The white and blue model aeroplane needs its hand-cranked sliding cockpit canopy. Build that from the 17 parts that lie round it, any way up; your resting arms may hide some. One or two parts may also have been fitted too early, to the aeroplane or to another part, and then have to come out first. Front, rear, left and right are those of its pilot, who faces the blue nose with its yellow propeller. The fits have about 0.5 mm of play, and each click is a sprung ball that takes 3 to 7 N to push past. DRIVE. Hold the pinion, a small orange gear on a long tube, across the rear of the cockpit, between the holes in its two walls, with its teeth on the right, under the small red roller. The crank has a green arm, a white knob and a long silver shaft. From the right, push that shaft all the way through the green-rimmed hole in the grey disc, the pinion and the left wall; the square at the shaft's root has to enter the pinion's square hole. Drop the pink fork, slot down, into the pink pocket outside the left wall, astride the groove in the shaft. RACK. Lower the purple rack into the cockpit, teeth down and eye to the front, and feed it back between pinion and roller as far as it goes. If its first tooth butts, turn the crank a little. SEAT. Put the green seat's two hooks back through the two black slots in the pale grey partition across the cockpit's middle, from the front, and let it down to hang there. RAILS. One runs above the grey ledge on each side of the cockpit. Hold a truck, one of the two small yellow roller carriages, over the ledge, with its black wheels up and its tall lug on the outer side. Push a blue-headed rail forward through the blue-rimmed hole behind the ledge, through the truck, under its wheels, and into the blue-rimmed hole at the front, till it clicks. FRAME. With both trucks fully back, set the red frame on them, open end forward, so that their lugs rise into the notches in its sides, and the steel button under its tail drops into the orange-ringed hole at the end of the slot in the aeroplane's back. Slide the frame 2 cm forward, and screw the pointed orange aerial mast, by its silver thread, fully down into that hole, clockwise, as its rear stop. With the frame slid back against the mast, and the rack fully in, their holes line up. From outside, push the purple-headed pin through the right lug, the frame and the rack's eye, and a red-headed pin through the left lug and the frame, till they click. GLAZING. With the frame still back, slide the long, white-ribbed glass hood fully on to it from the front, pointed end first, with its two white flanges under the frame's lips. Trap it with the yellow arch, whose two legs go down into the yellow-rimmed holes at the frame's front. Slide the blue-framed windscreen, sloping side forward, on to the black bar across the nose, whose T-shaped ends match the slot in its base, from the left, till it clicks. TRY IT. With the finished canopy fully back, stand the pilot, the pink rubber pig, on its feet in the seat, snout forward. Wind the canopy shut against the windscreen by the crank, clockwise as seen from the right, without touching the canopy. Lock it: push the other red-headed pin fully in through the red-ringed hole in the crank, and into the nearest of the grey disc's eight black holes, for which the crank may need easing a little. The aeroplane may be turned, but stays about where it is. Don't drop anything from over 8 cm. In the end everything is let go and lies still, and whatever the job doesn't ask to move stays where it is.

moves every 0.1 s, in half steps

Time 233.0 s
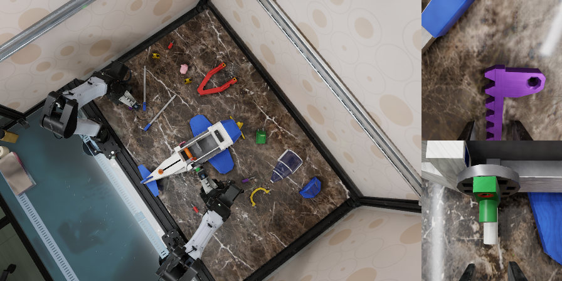C581 R502820255469583547585501553029 L410834352504600505434506425032

hold
hold
L500500500500500500468
L500500500500500500468
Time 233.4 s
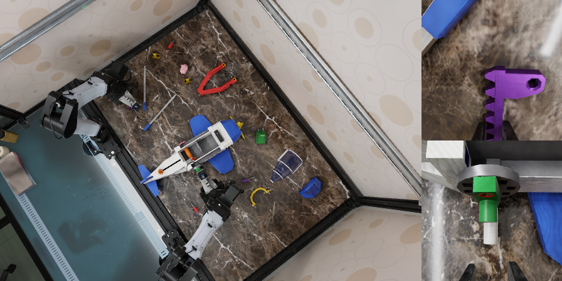C581 R502820255469583547585501553029 L410834352504600505434506425013

L500500500500500500487
L500500500500500500489
L500500500500500500489
L500500500500500500489
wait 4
R499486504503504502500 L500490500
R500470510505508506500 L500480500
R499436522512516511500 L500452500
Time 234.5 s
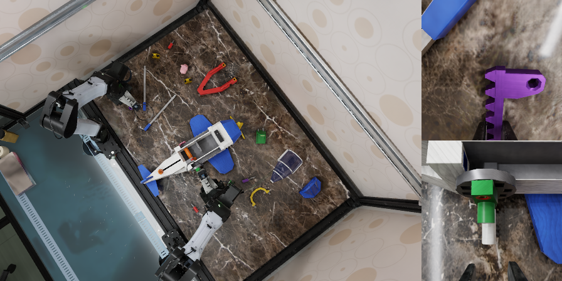C581 R503817256471582549586500551029 L410834351504600504434505425013

R498408530517522517500 L500424500
R495382538523530524500 L508378506505496496490
R492370541523534529500 L514350505505492496490
R490366542523536534500 L555372510510474485490
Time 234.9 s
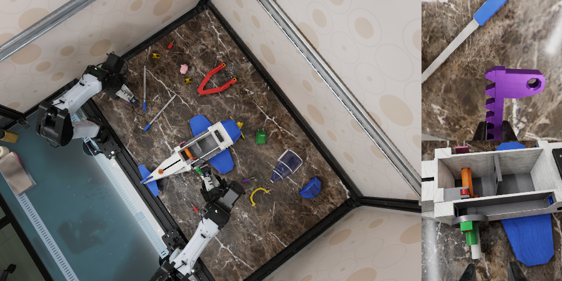C581 R505799262475573564592498538029 L412816356507599510436513424013

R490366542523538536500 L594406513516454474490
R489366543522538538500 L630440504511440461490
R489366546525538537500 L648444510512430449490
R494362550526538536500 L663432516511424437490
